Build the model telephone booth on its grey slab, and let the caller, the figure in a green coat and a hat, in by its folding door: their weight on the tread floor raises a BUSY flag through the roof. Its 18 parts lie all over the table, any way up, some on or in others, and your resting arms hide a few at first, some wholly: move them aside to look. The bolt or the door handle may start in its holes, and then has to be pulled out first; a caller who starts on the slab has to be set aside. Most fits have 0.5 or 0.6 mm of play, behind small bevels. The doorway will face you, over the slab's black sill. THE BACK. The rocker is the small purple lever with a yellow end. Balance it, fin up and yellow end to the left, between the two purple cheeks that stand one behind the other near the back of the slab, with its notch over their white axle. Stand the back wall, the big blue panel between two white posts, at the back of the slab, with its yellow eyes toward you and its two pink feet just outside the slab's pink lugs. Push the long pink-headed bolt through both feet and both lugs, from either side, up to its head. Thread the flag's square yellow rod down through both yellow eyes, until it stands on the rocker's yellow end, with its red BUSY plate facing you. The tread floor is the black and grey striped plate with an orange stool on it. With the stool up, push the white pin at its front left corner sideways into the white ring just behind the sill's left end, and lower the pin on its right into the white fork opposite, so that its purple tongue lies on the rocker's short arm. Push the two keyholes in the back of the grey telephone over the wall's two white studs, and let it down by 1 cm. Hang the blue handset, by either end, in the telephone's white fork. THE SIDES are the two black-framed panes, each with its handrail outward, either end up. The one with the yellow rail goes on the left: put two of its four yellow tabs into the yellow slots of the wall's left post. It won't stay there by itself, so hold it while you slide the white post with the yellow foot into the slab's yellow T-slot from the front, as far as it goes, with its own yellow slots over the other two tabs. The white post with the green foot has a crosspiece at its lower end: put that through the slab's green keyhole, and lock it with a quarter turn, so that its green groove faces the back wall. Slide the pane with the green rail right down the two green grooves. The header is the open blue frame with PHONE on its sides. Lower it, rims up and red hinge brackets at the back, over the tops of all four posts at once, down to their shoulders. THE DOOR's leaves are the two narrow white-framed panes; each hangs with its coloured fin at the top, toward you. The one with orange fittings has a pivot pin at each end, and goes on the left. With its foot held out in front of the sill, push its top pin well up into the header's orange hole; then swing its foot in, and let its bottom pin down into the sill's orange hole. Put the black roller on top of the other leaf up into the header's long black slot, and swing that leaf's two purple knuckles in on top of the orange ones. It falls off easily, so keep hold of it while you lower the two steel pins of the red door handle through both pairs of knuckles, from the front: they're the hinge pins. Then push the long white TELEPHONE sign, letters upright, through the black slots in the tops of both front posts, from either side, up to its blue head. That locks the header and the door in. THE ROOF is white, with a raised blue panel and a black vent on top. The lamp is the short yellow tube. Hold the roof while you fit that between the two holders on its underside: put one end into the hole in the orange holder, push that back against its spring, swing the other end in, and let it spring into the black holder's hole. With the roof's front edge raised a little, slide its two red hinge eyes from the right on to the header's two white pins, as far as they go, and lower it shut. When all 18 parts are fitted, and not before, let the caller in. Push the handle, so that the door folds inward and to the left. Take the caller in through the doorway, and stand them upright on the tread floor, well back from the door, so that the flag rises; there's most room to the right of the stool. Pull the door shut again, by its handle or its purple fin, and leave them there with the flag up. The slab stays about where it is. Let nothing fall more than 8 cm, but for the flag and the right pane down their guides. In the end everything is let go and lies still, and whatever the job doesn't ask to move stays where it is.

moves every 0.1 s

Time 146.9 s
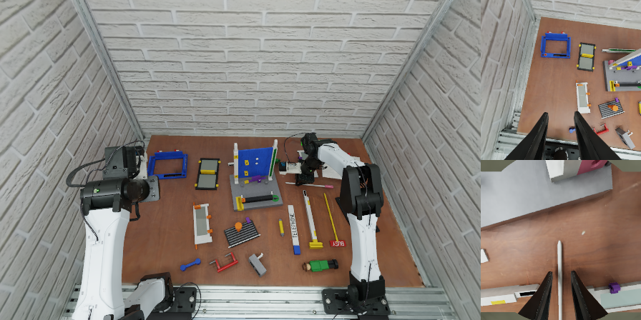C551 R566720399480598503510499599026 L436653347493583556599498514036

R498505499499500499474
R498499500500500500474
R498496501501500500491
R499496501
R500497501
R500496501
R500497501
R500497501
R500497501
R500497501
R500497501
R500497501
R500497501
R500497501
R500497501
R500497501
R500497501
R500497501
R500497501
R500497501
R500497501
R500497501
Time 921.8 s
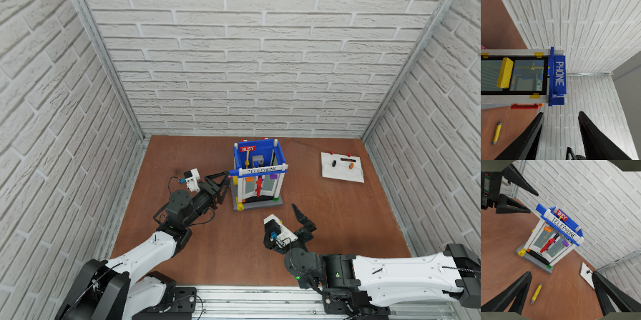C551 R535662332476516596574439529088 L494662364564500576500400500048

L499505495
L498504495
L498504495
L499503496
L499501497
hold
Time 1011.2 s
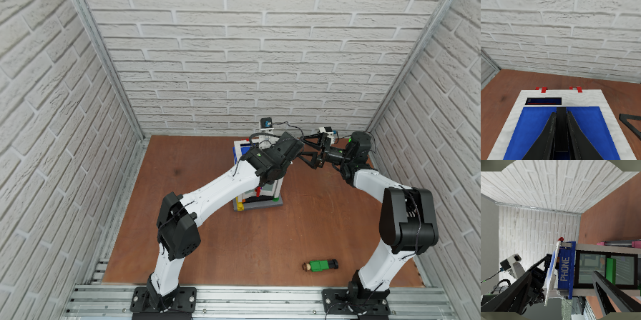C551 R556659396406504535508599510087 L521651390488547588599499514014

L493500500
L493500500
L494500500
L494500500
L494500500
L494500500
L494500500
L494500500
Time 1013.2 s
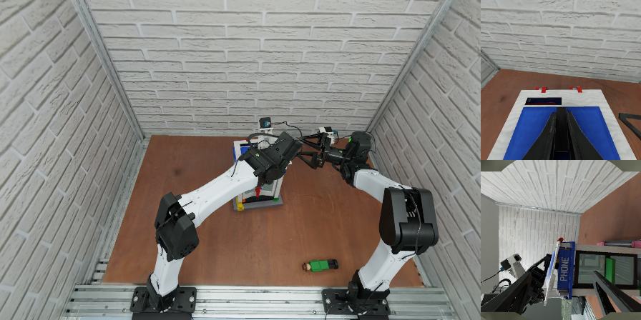C551 R556659396406504535508599510087 L521651390489547588599498513014

hold
L501500501
L502500501
L503500502
L503500502
L504500503
L505500503
L506500504
L507500504
L507500504
L508500505
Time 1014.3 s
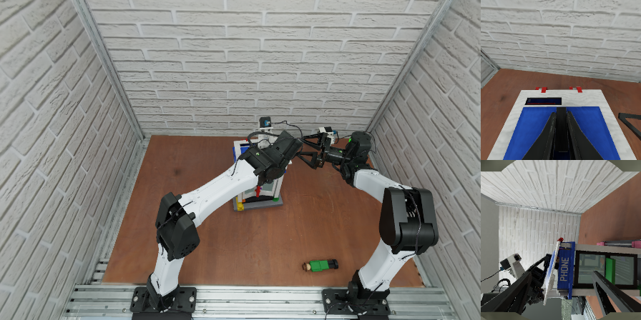C551 R556659396406504535508599510087 L521651390489548587599498513014

L509501506
L509501505
L509501505
L508501505
L509501505
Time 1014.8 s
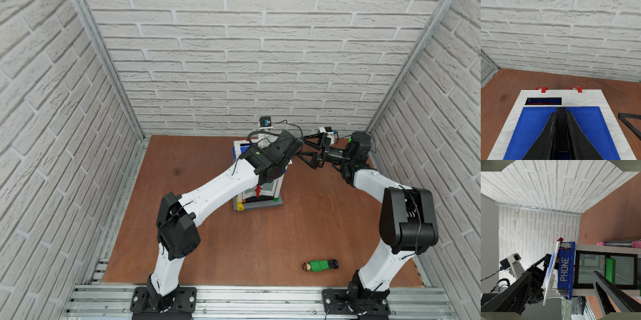C551 R556659396406504535508599510087 L521651390489548587599499513014

L508502505
L508502504504500500490
L507504503505500500490
L507504503506500500490
L505504502506499500490
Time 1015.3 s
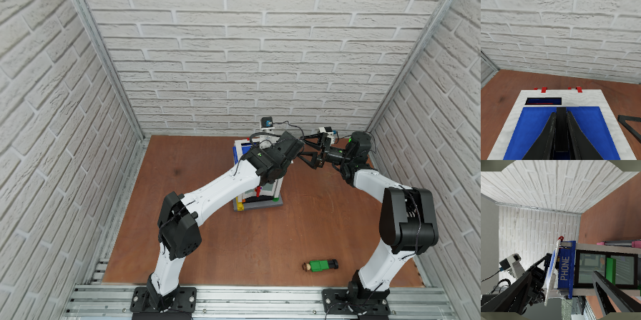C551 R556659396406504535508599510087 L522651391488546588599498514014

L503502501506500500490
L503503498505500501490
L502503496505501501490
L503500495503502500490
L502499495
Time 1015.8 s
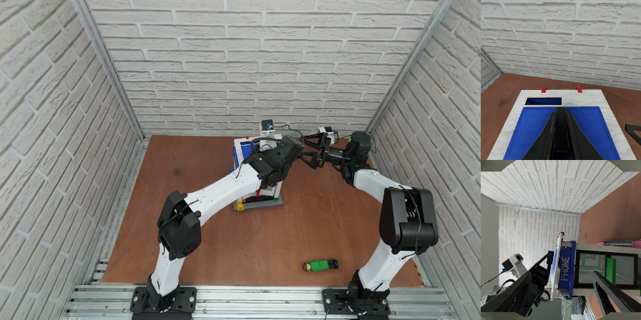C551 R556659396406504535508599510087 L521653393485539591599499517014

L502498494500503499490
L502498493500503499490
L503498493500503499490
L502498494
L502499495
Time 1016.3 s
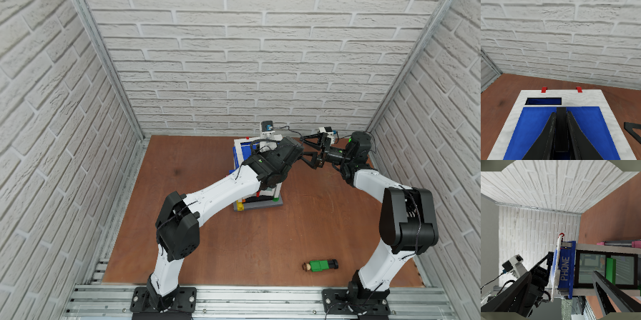C551 R556659396406504535508599510087 L522653392486539591599499516014

L502498497
L502499498
hold
hold
hold
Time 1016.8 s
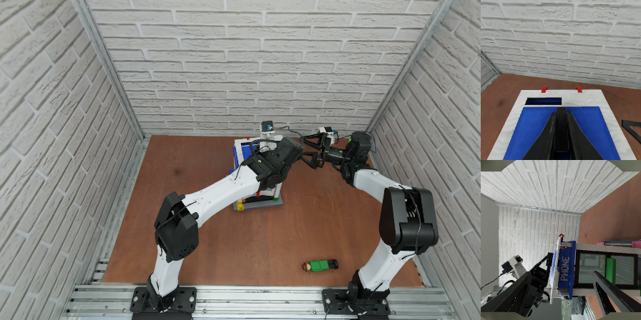C551 R556659396406504535508599510087 L522652392487539591599498515014

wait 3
L501499500498500500490
L502498501
L503497501497500500490
L504498502496500500490
L504502502495499500490
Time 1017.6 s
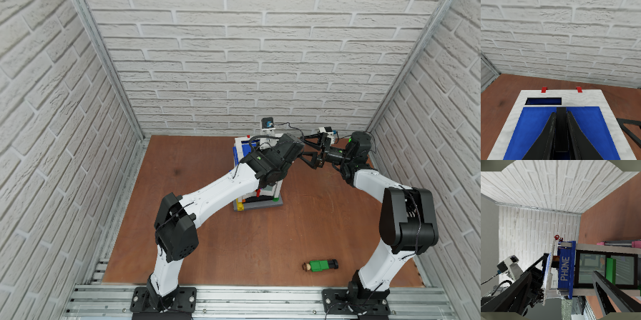C551 R556659396406504535508599510087 L522648391489541591599497514014

L505509503495499500490
L505517503494499501490
L505522503493499502490
L506522504494499502490
L505518505495499502490
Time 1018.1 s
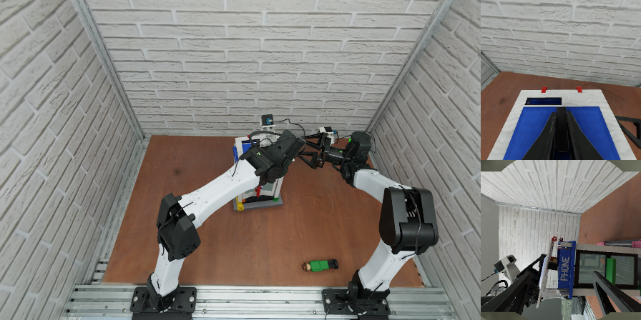C551 R556659396406504535508599510087 L522647390489544589599497513014

L505516505497499502490
L505515506497499501490
L505516506
L504514506
L501509504
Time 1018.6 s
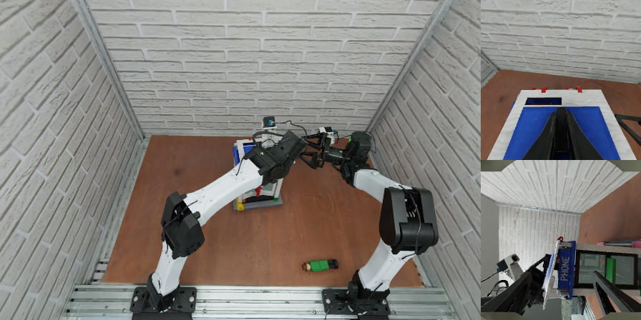C551 R556659396406504535508599510087 L523651391488547588599499514014

L500502502
hold
hold
hold
L500499501501499501490
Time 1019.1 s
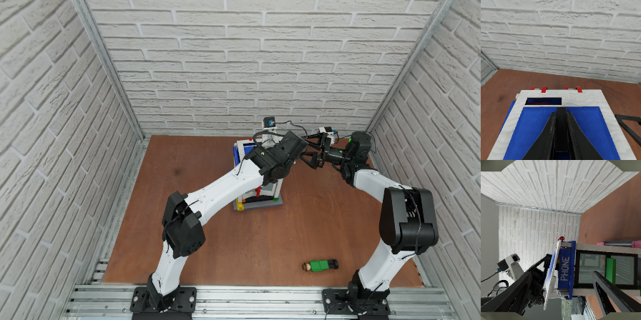C551 R556659396406504535508599510087 L524651391488547588599498514014

L500500501
L498500501
L497500501
L497500500
L497500500
L497500500
L496500500
L497500499
L497500499
L497500499
L496500499
L497499499
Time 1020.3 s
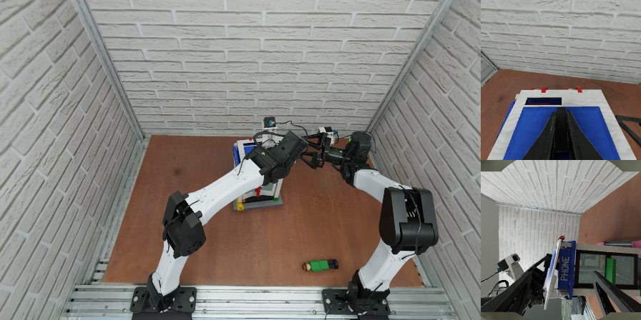C551 R556659396406504535508599510087 L524651391488546588599499515014

L497499499
L498499499
L498499498
L499498498
L499498498
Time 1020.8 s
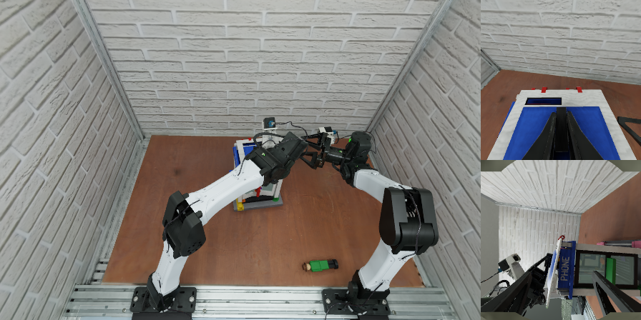C551 R556659396406504535508599510087 L523652392487546588599499515014

L499498498
L499498498
L499498498
L500498499
hold
L501498500
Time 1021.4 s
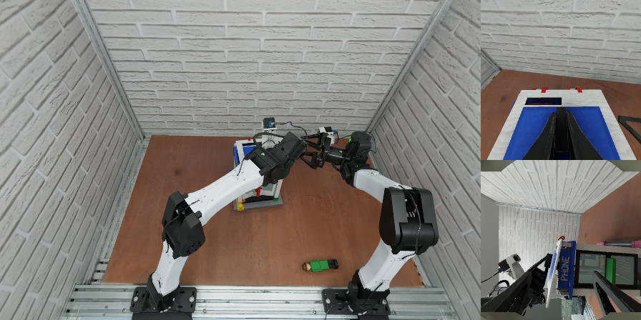C551 R556659396406504535508599510087 L523652391487546588599500515014

hold
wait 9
L500499500500500498490
L499499500
hold
L498499500
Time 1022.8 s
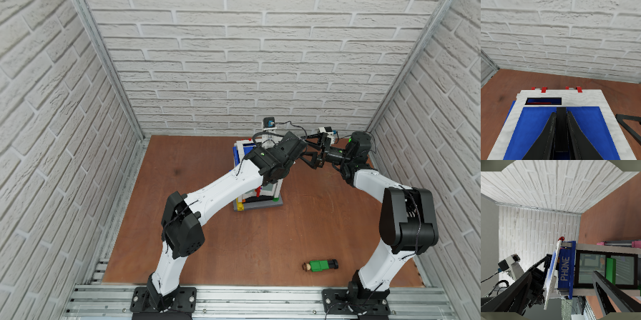C551 R556659396406504535508599510087 L523651391488547588599499514014

L497500501
L497500501
L496500501
L496500501
L495501501
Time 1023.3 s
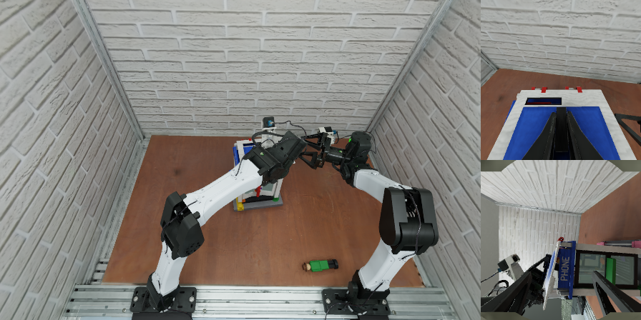C551 R556659396406504535508599510087 L523651391489547588599498514014

L495501502
L495501502
L497500502
L498500502
L499500502
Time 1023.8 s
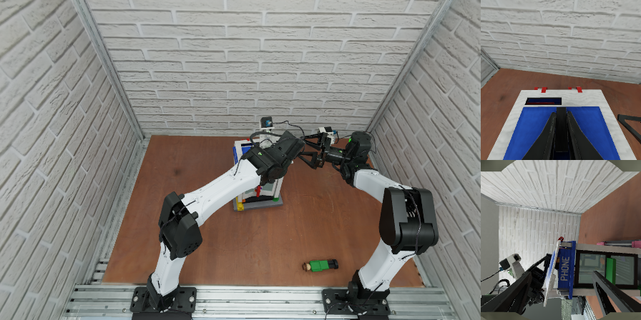C551 R556659396406504535508599510087 L522651391488547587599498514014

L499501502
L498501501
L498501501
L497501501
L497501501
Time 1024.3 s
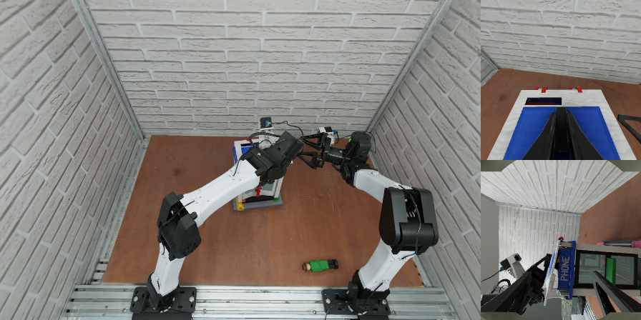C551 R556659396406504535508599510087 L521651391489547588599497514014

L498501502
L498501502
L498501502
L498501502
L498501502
L498501501
L498501501
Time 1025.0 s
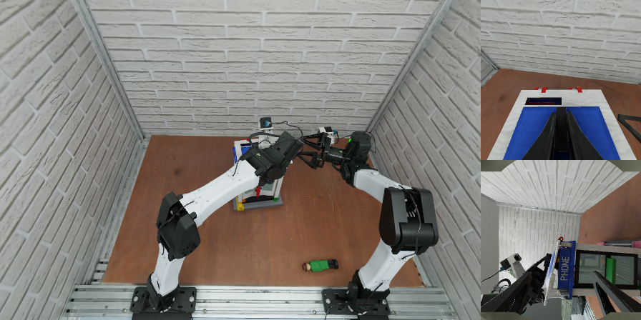C551 R556659396406504535508599510087 L521651391489547588599497514014

L498501501
L498501501
L498501501
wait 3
L501501501
L503501501
L505501501
L507501502
L509501502
L511501502
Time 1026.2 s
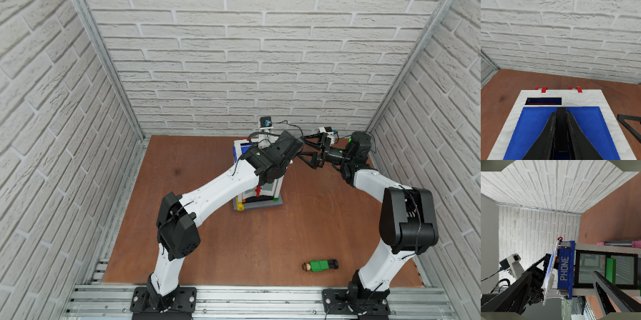C551 R556659396406504535508599510087 L521650391489547588599498514014

L513503503
L515504503
L514504502
L512504501
L509504500
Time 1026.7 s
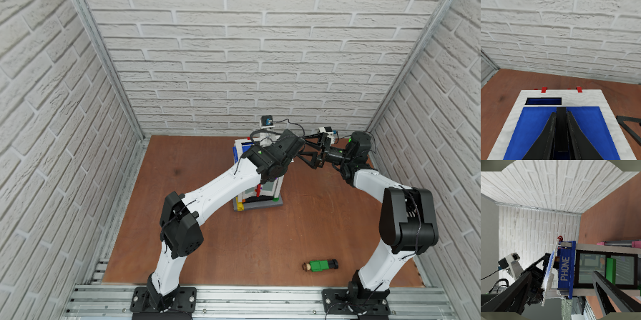C551 R556659396406504535508599510087 L522650391488547587599498514014

L508505500
L508505500
L508505499
L508505499
L508505499
L508505499
L508505499
L508505499
L506506500
L504506501
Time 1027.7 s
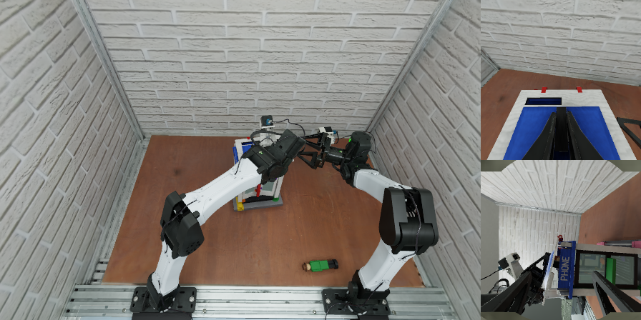C551 R556659396406504535508599510087 L522650392487546588599498515014

L504504500
L504502499
L503500499
L502500499
L502499500
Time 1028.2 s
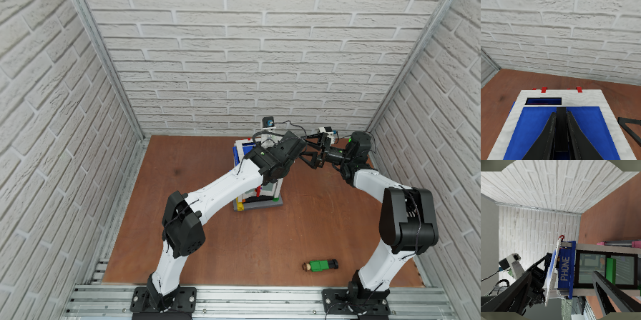C551 R556659396406504535508599510087 L523651392487546588599498516014

hold
L501500499500502500490
L501500497
L501500497
L500501497
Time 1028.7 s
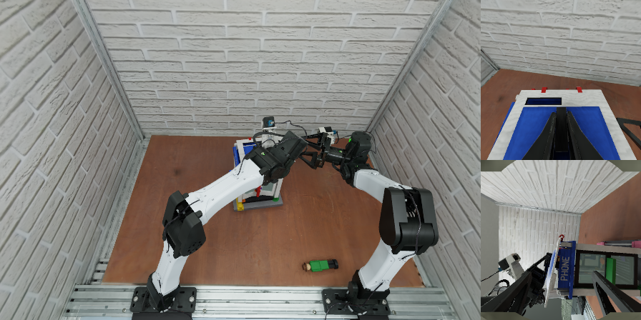C551 R556659396406504535508599510087 L523651392487546588599498516014

L499500497
L498501497
L498501497
L498500497
L498500497
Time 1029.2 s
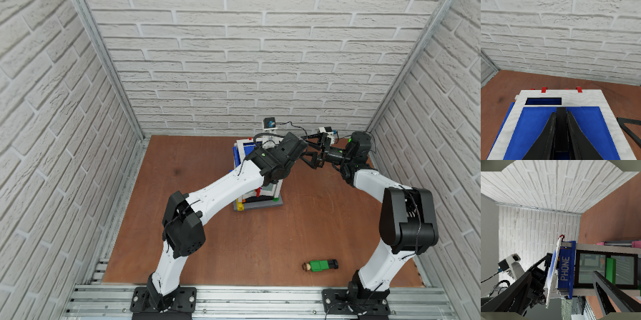C551 R556659396406504535508599510087 L524652392487545588599499515014

L498499497
L498500498
L498500498
L498500498
hold
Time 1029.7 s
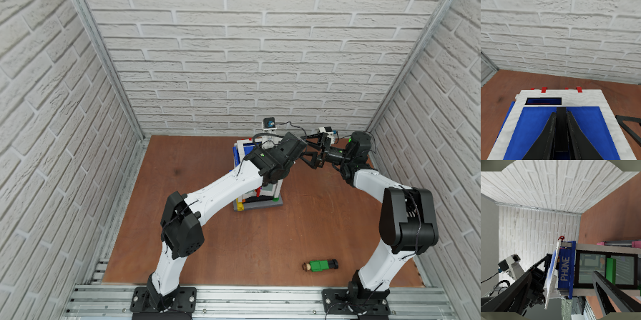C551 R556659396406504535508599510087 L524651391489546588599498514014

hold
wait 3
L500501501499499501490
hold
hold
L501500502
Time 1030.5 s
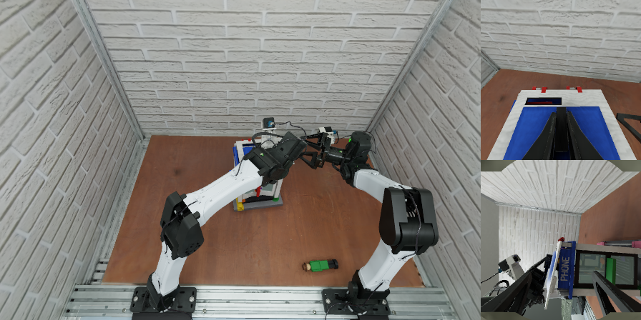C551 R556659396406504535508599510087 L523651390488547587599499514014

L501500503
L501500503
L501501503
L501501503
L502501503
L502501503
L502501502
L502501502
L502501502
L502501503
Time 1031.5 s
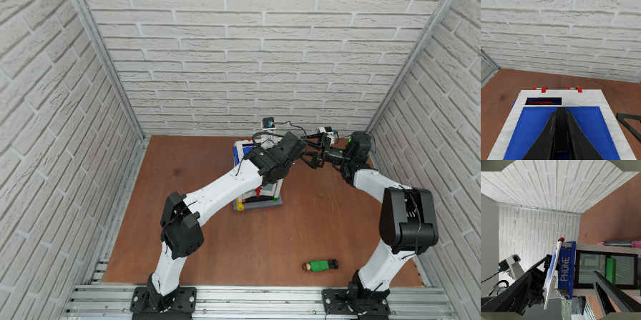C551 R556659396406504535508599510087 L523651390488547587599499514014

L501500502
L501500502
hold
hold
hold
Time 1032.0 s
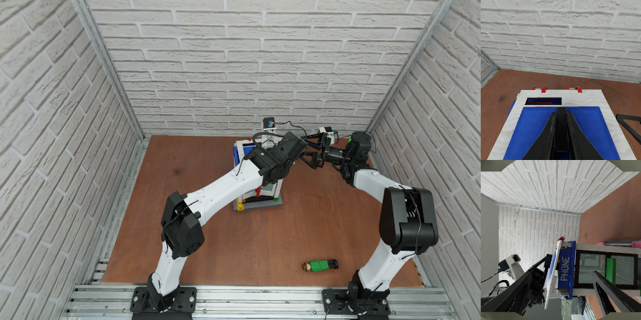C551 R556659396406504535508599510087 L523651391488547588599499514014

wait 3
L500500501
L499500501
hold
L498500501
L497499501
L497499501
L497500500
L496500500
L496500500
L496500500
L496500499
L495500499
